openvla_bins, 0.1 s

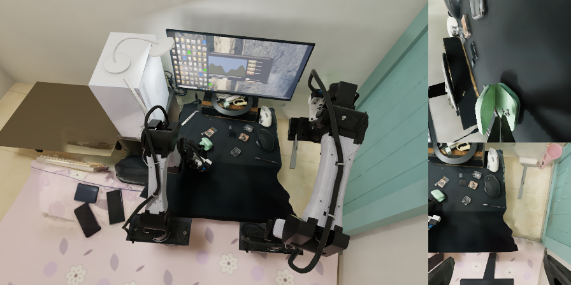R 279 -29 746, 3 4 100, 100 8 -3, 92. L -55 22 1159, 61 -24 75, -41 71 57, 0. Camera 1062, 1 -48 -88

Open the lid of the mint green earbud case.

128 128 128 128 128 128 255 128 128 128 128 128 128 0
